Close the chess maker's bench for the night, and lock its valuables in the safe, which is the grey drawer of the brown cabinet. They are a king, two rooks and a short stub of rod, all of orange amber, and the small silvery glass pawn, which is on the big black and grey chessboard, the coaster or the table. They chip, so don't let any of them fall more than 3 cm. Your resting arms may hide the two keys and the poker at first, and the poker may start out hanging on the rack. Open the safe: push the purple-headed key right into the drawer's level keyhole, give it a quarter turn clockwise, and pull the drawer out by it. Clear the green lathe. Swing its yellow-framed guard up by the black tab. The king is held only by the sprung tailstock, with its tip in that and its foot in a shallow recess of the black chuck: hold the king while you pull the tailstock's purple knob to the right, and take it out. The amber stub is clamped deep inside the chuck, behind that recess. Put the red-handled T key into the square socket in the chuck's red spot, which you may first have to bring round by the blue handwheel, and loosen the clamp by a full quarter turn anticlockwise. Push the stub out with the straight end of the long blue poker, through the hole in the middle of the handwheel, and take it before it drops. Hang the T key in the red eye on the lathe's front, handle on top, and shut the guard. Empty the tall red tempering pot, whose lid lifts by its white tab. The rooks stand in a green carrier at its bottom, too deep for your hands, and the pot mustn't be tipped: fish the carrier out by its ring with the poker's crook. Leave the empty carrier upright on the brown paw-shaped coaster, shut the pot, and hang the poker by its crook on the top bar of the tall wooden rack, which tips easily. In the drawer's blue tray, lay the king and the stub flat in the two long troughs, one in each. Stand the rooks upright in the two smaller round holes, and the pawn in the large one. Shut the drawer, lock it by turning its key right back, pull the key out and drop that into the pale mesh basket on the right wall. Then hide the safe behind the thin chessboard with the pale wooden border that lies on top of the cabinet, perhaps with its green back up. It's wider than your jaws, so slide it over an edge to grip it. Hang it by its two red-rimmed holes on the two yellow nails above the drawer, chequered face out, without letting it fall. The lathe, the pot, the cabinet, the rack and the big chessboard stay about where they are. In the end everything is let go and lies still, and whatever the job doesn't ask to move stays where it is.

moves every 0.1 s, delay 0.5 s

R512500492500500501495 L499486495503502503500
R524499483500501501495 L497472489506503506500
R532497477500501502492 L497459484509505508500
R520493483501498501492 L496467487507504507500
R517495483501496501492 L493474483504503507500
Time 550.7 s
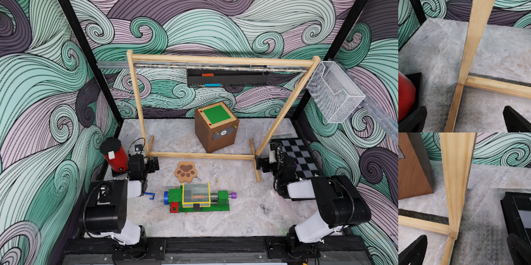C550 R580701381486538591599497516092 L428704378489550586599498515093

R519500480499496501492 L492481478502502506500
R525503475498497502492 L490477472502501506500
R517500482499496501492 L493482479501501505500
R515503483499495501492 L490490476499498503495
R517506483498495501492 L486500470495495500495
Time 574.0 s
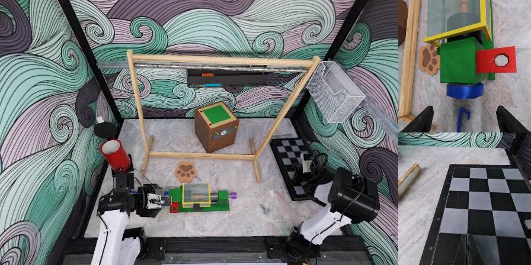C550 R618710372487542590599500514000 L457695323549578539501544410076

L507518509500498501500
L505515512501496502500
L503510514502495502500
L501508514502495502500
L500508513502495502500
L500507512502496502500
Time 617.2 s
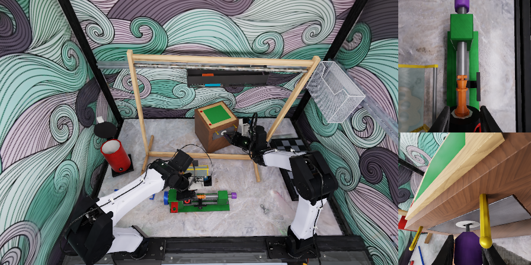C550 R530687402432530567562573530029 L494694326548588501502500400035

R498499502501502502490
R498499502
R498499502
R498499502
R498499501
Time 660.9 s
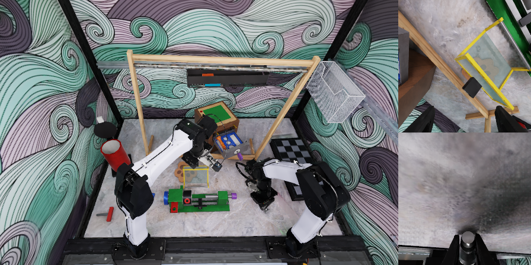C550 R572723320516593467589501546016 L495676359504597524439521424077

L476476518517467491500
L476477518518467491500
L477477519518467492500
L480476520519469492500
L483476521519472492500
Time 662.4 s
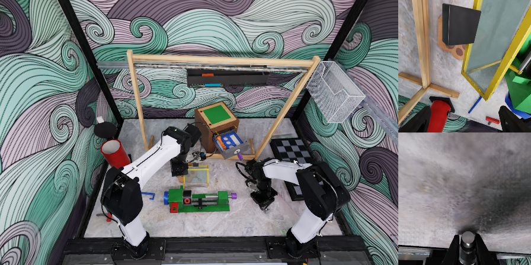C550 R572723320516593467589501546016 L471684355480596519519523404082

L500472524518495494500
L500472524518496494500
L501471524518496494500
L502473522516497494500
L503479519513498495500
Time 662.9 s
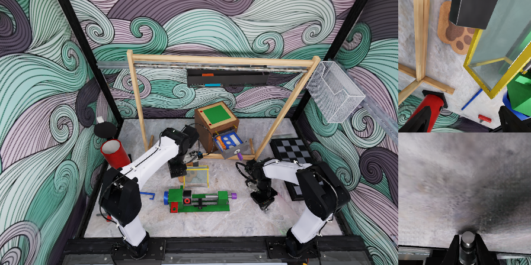C550 R572723320516593467589501546016 L468685354477596518529524407082

L504488514509499496500
L503496508504500498500
L502500504
hold
hold
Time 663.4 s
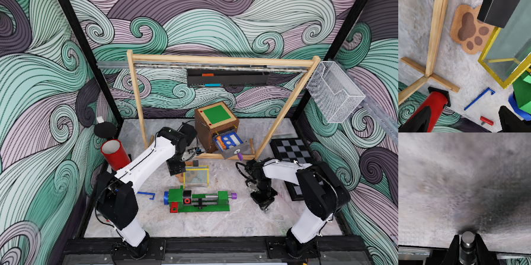C550 R572723320516593467589501546016 L467680357479594527533532411082

L493504497500492500500
L486507495501484499500
L479510493502477499500
L475512490503474500500
L475512489504473500500
L475511488505472500500
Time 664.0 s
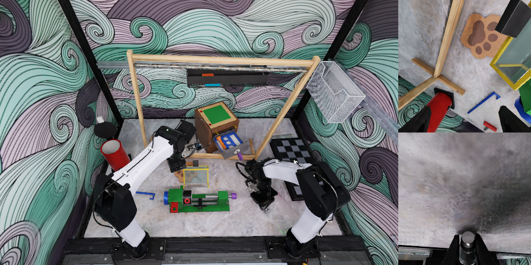C550 R572723320516593467589501546016 L467678360481593532535537414082

L475510488505471500500
L475510488506471500500
L474510487506471501500
L474511486507471501500
L474510486507471502500
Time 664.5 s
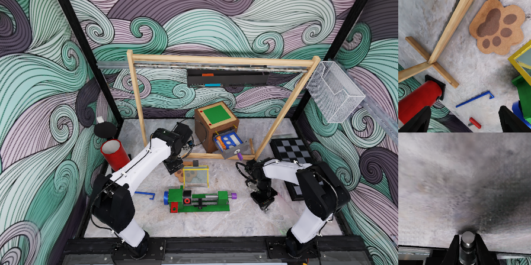C550 R572723320516593467589501546016 L461681358474592530557539428082

L474510486508472502500
L474509486508472502500
L473509485509472502500
L474508484509472503500
L474509483509472503500
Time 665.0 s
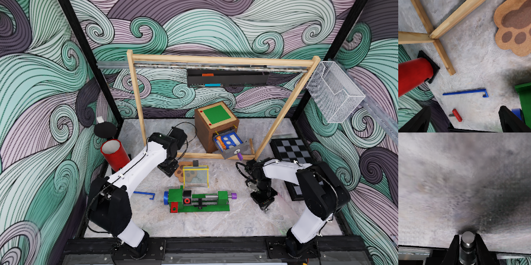C550 R572723320516593467589501546016 L452684355465590526578543455082

L475508483510472504500
L474508482510473504500
L474508482511473505500
L474507482511473505500
L474507481511473505500
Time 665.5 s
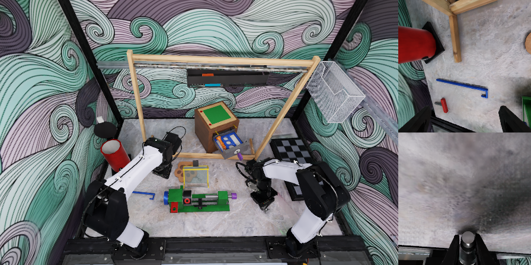C550 R572723320516593467589501546016 L443687351457587522588546488082

L474507481511474506500
L475507480512474506500
L475507479512474507500
L475506479513474507500
L475505478513475507500
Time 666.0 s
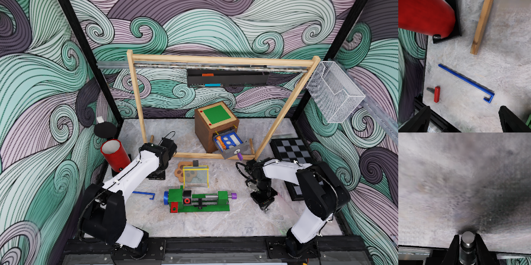C550 R572723320516593467589501546016 L435690345449584518585547523082

L476506477513475508500
L476506477514476508500
L476508476514476508500
L476510475514476508500
L476512475514476508500
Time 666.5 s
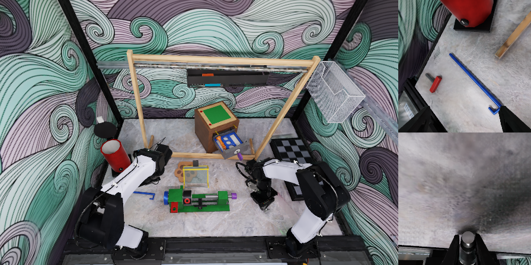C550 R572723320516593467589501546016 L427692339441580513571543556082

L476514475514477508500
L476517475515477507500
L476519475515478507500
L478520475515479506500
L481519477513482506500
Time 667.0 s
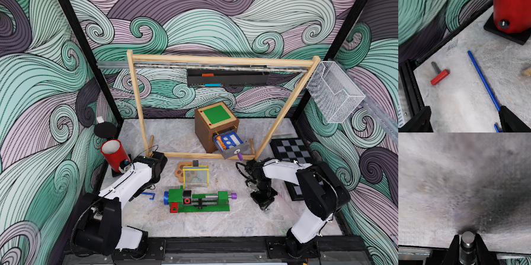C550 R572723320516593467589501546016 L420696332434575508547533582082

L483517481511485505500
L486513483509488505500
L488511484506490505500
L491508485504492505500
L491507485502494505500
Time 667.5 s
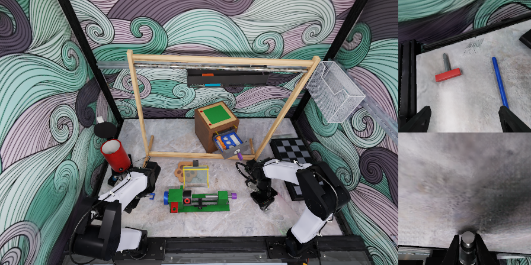C550 R572723320516593467589501546016 L412704322430571501517515597082

L492507484501495505500
L492507483500495504500
L492506484499496504500
L492505485499496504500
L493503486498498504500
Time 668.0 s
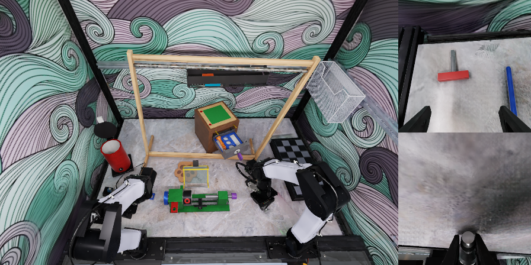C550 R572723320516593467589501546016 L409709319429570500503503600082

L495502487496499504500
L495500488496500504500
L495501488495500504500
L495501488494500504500
L496501487494500504500
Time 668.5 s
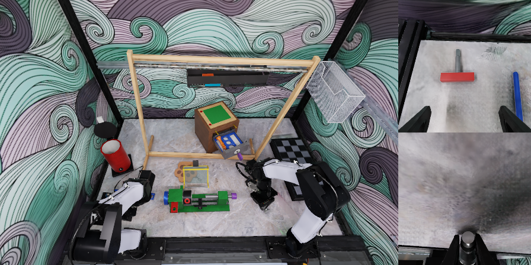C550 R572723320516593467589501546016 L408711317428570500497498600082

L496500489494500503500
L497500490495500502500
L499500493496501501500
L499500495497501501500
L500500498
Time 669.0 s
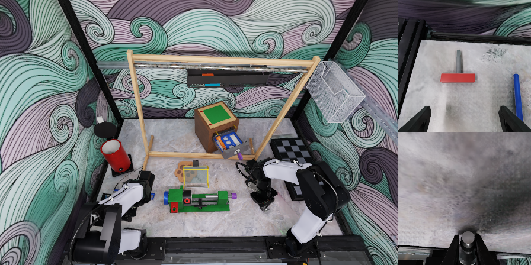C550 R572723320516593467589501546016 L407711317428569500497497600082

hold
hold
hold
hold
R500494500
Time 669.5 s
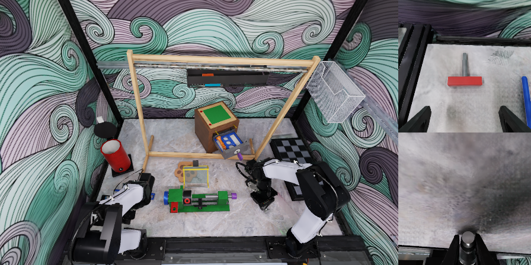C550 R572723320516593467589501546016 L406711314426567497496500600082

R500488500
R500476500
R501465498
R513456500501501501500
R526452500502502501500
R537457503503503502500
R539463505505501503500
R538470506505499503500
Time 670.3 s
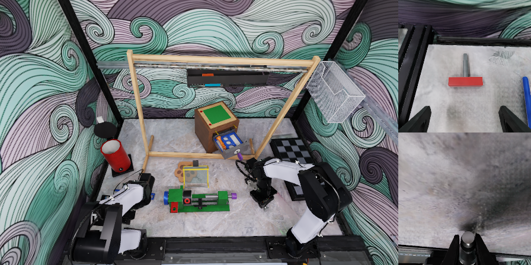C550 R570719324513595473589501546016 L406711314426567497496501600082

R527479500502497501500
R525479503503496502500
R526478506505496503500
R532474511508498505500
R523478507506498504500
